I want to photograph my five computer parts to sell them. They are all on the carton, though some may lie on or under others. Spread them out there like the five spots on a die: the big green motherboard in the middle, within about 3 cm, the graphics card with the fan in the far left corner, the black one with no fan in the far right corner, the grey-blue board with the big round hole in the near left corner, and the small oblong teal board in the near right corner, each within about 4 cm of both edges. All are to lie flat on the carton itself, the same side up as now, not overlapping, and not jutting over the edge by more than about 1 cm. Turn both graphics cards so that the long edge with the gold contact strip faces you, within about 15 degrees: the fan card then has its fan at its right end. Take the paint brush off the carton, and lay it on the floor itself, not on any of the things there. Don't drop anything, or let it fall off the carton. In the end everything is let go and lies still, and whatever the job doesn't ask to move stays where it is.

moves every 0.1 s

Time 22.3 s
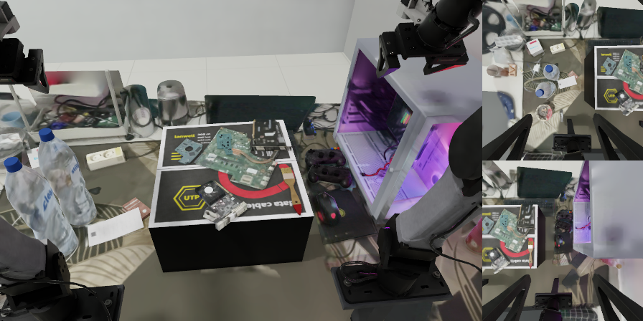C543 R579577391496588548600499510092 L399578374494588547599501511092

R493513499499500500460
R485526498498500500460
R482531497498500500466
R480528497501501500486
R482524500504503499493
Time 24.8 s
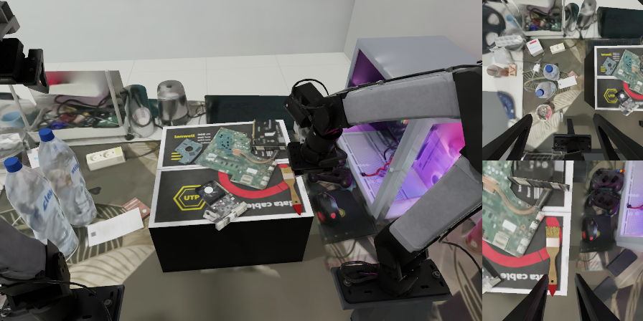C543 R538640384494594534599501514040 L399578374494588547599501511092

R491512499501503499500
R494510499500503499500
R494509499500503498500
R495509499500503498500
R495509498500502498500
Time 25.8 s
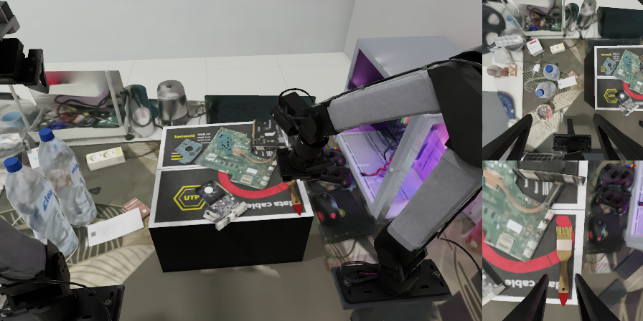C543 R532645384493594534599503513040 L399578374494588547599501511092

R503503498500502497500
R503503498500502497500
R503503498
R503503498
R503502498
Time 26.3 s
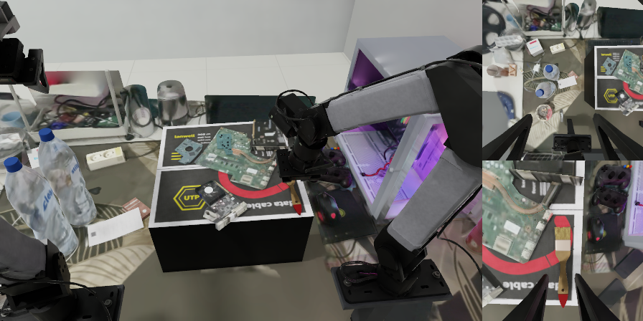C543 R533645384495593535599501512040 L399578374494588547599501511092

R502502498
R501501498
R501501498
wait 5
R501507499
R500512500
R500515501
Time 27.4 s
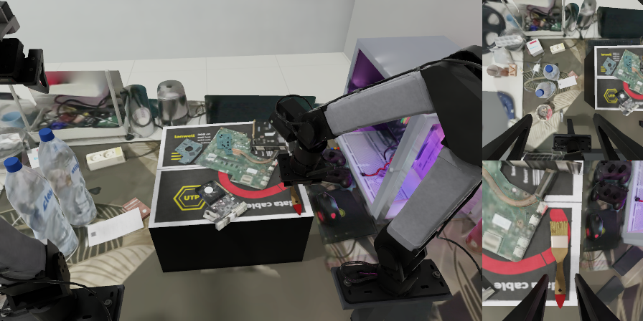C543 R534648382498595532599498511040 L399578374494588547599501511092

R496511505
R494505508503500503500
R493503510504500504500
R493504509504499504500
R494506508503500503500
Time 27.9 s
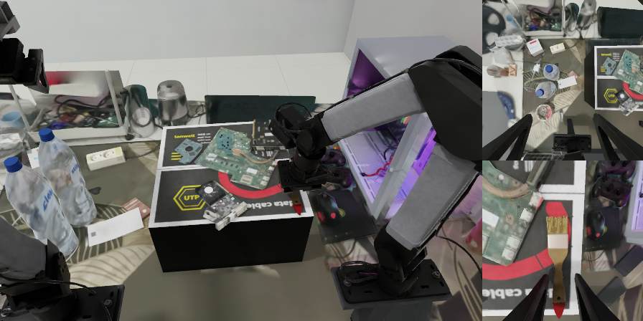C543 R535652382498595532599498511040 L399578374494588547599501511092

R495506508503499503500
R494503508503499503500
R494500508503499503500
R495500507503500503500
R496500506502500503500
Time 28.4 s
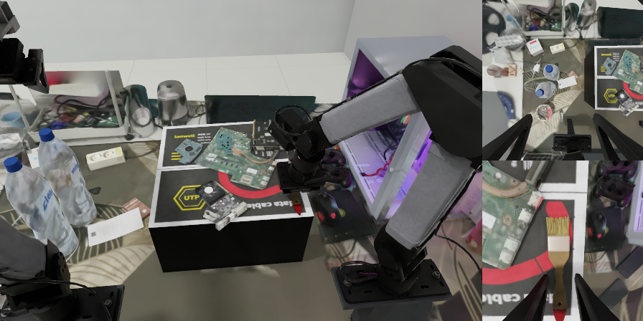C543 R534654383498594533599499511040 L399578374494588547599501511092

R496500506502499502500
R496500506502499502500
R497500505
R498500503
hold
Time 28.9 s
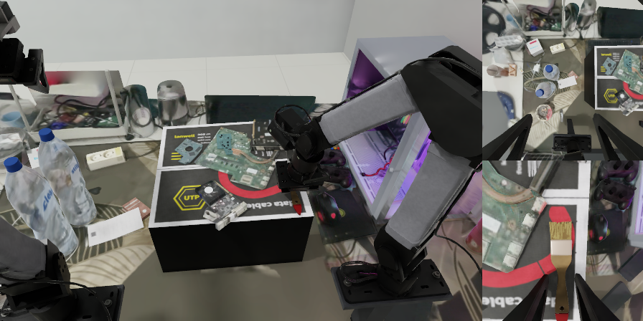C543 R533654384496594535599500511040 L399578374494588547599501511092

hold
hold
hold
R499500499499500501495
R499500499499500501495
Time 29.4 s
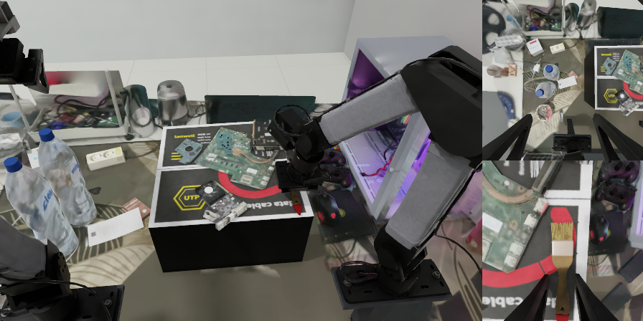C543 R533654384495594535599500512037 L399578374494588547599501511092

R500500499499500500490
R501500500500500500490
R501500500500501500490
R501500500500501500490
R502500500500501499490
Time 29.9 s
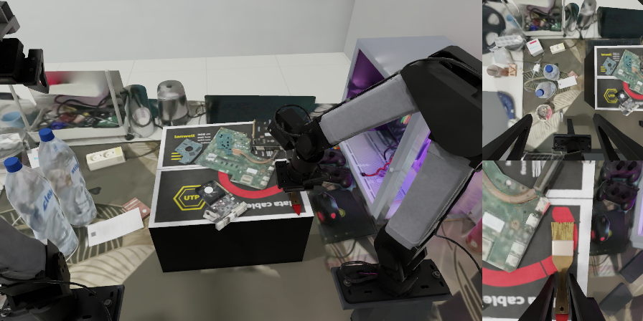C543 R532654384495594534599501513020 L399578374494588547599501511092

R502500500500501499490
R502500500500501499491
R502500500500501499495
R502500500500501499495
R502494500500500499495
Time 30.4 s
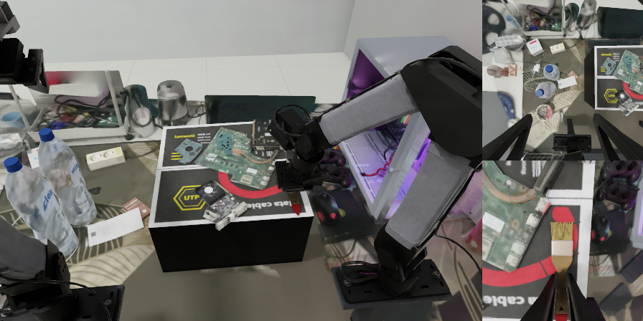C543 R532654384495594534599501513018 L399578374494588547599501511092

R501488500500500499505
R501480500
R501471501
R499472503
R496475506503501502500
R495481507504501503500
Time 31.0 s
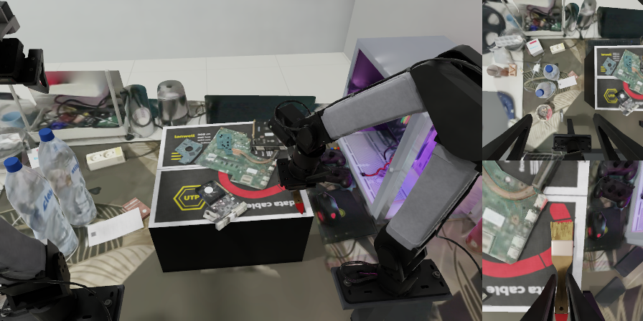C543 R534651382497595531599499513018 L399578374494588547599501511092

R495483507504501503500
R494483509505501503500
R494482509505501503500
R494484509505501503500
R496489507503501502500
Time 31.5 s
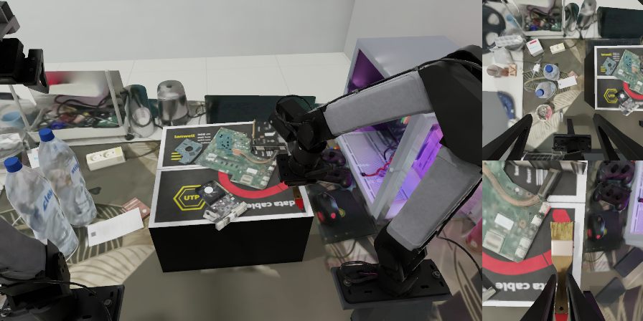C543 R533647383496594533599500513018 L399578374494588547599501511092

R498495503
hold
hold
hold
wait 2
R494494488
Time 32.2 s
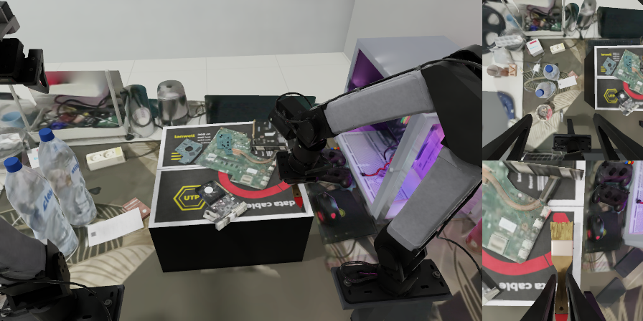C543 R533646384496594534599500511018 L399578374494588547599501511092

R489488476
R487485471
R486489466
R488495463
R487500458499503499500
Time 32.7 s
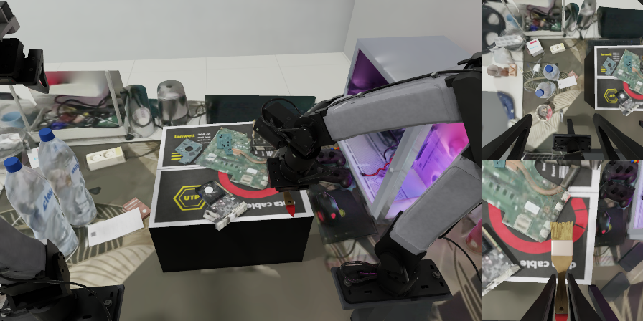C543 R525642372493593535599502514018 L399578374494588547599501511092

R493502468499503499500
R496503468499504499500
R496504466499505498500
R492504458499504498500
R496504467499503498500
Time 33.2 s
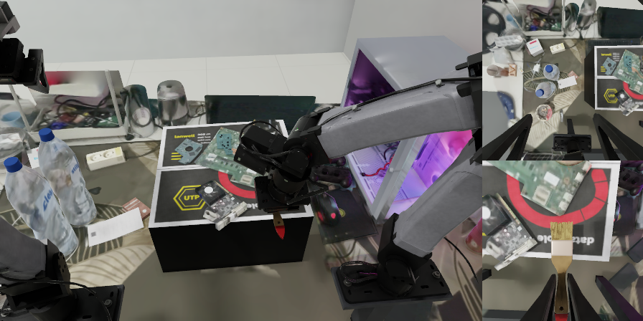C543 R519641358492594534599503515018 L399578374494588547599501511092

R496503469499505498500
R495502468500505497500
R490502461500504497500
R494504471500504497500
R497508473500505495500
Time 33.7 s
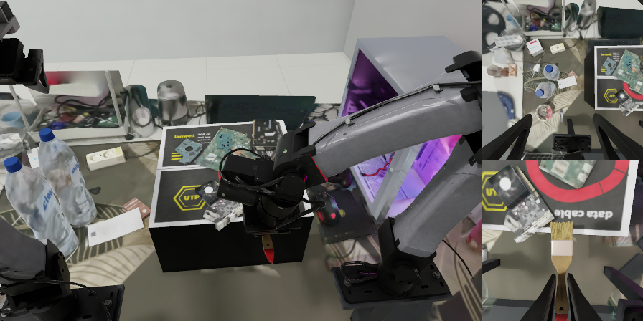C543 R513640344490593534599505514018 L399578374494588547599501511092

R497508470500505495500
R492508462500503495500
R496508471500503495500
R501520480501504495500
R504533484501505494500
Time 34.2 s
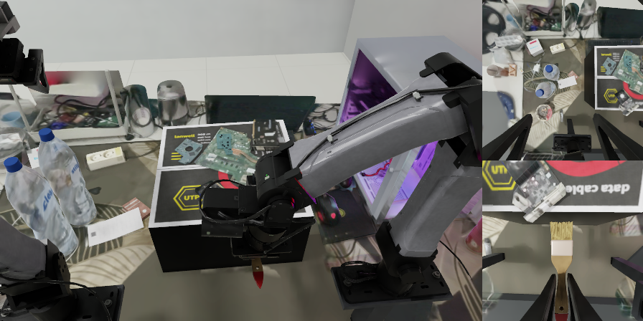C543 R508642333491594533599505512018 L399578374494588547599501511092

R503542482501503494500
R502549486501502496500
R505553494501502497500
R509557499501502497500
R508545500
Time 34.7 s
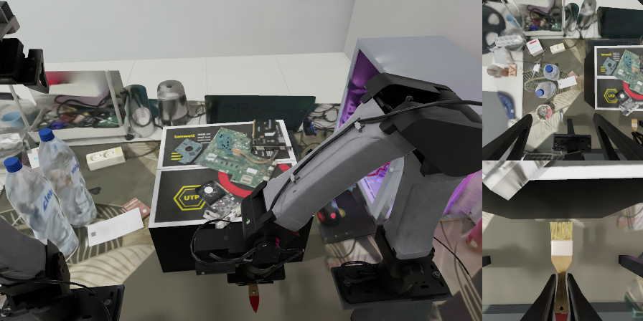C543 R507657329495594534600502509018 L399578374494588547599501511092

R507544500
R506546500
R509554500
R512545501501499497500
R510543500
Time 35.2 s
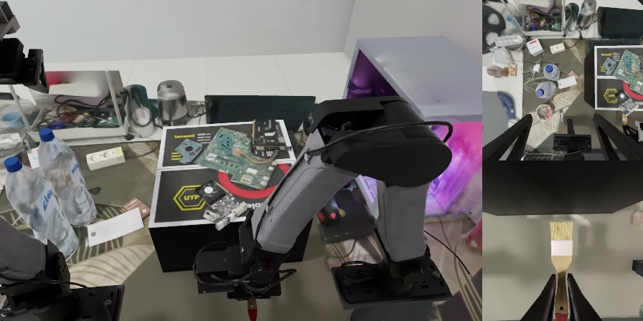C543 R506672329495594534600503508018 L399578374494588547599501511092

R509544500
R512553501501499497500
R515543501501499496500
R514542501501499497500
R512541501
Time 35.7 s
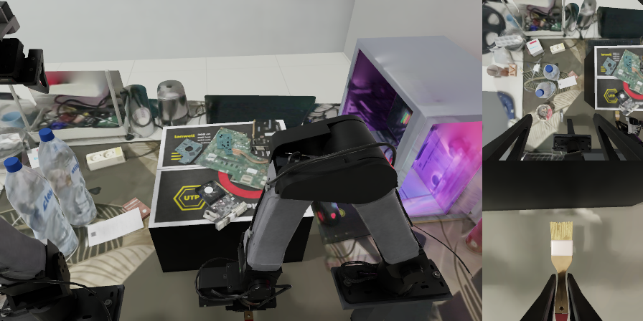C543 R505686329494594534600504508018 L399578374494588547599501511092

R515545501501499497500
R515535501501498497500
R511527500
R509524500
R512526500501498497500
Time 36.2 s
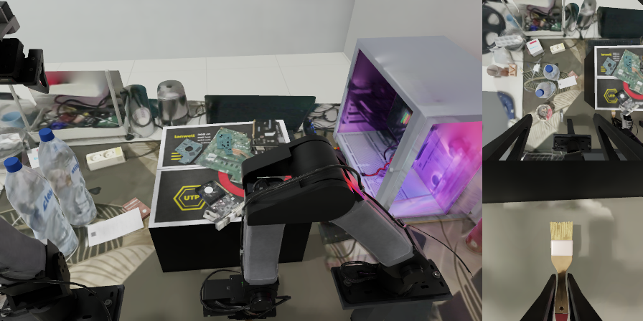C543 R505696329493594534600504508018 L399578374494588547599501511092

R513524500501498496500
R512519500501498496500
R512516500501498496500
R513517500501498496500
R516518500501498495500
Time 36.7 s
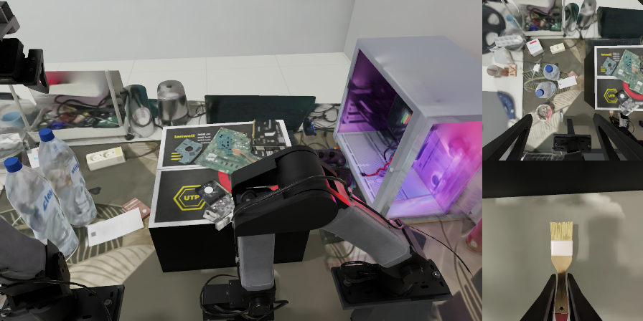C543 R504701329492594534600505508018 L399578374494588547599501511092

R517519500501498495500
R517517500501498495500
R516514500501498495500
R516511500501498495500
R516510500501498495500
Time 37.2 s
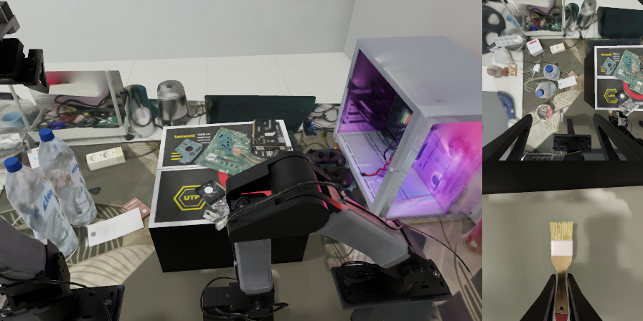C543 R504703329492594534600506508018 L399578374494588547599501511092

R517510500501498495500
R518510500501498495500
R517508501501498495500
R513504501501499496500
R510501501501499497500
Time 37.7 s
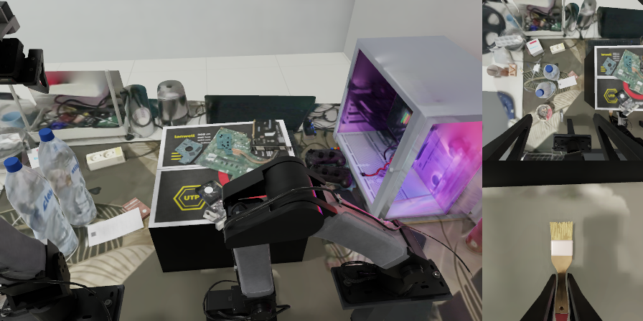C543 R507705329494594534600503508018 L399578374494588547599501511092

R508501501
R506501501
R504500501
R502500501
hold
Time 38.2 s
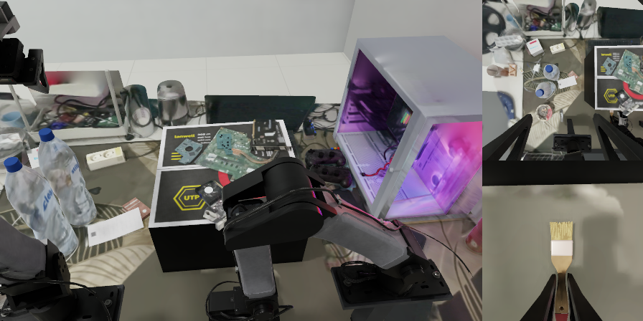C543 R508705329496594535600501509018 L399578374494588547599501511092

hold
R500497500500500500540
R500494500500500500540
R500472500500500500540
R498451500499500500536
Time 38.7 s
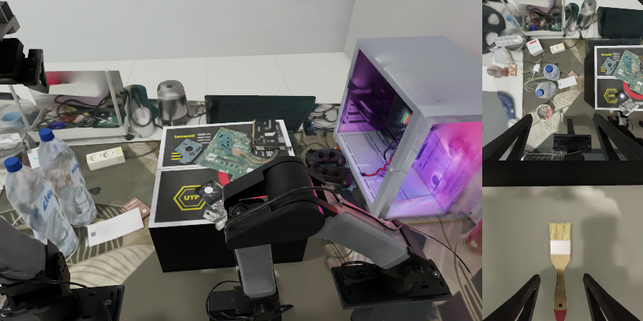C543 R509703329496594535600500509073 L399578374494588547599501511092

R496430500499500501528
R494422499499500501510
R498423500
R509426501500501495500
R513427502501499494500
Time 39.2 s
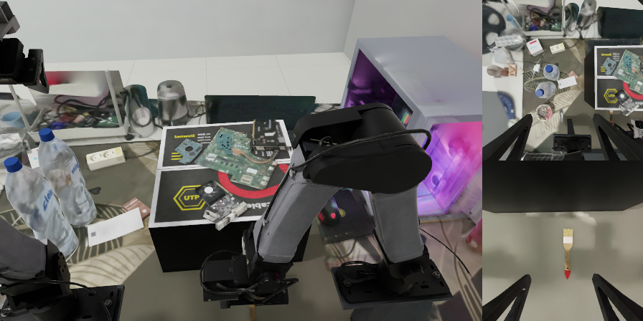C543 R506675328492594534599505510091 L399578374494588547599501511092

R511425502501497494500
R504422505502493496500
R501421508503490497500
R496427521504488497500
R492433533504487496500
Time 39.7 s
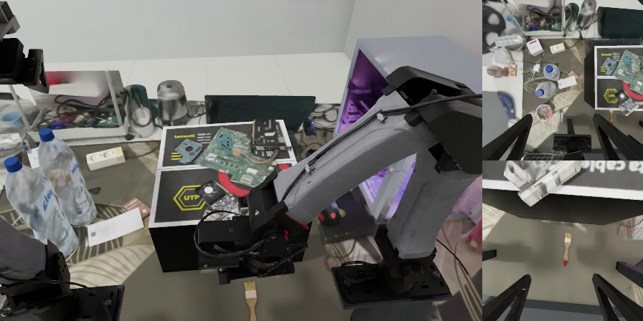C543 R505649331489593536598504520091 L399578374494588547599501511092

R488450543504488497500
R485463545503488498500
R483472542502488499500
R484477528501490501500
R479482528501490503500
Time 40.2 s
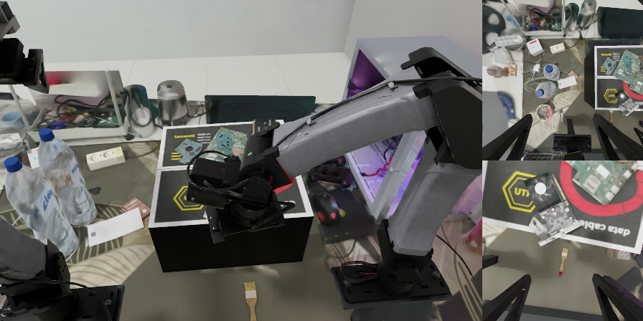C543 R501639346490592538595498531091 L399578374494588547599501511092

R476488530501490503500
R470489539500490504500
R470489530500492506500
R467488530500491508500
R465488532500490509500
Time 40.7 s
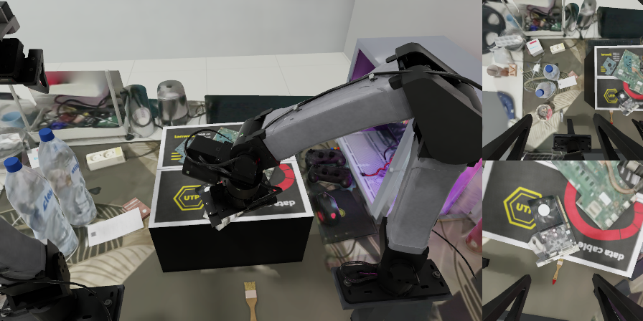C543 R498640358490592539591493540091 L399578374494588547599501511092

R461488540500490509500
R466487534500492510500
R465486532500491510500
R464486534500490510500
R460486543501490510500
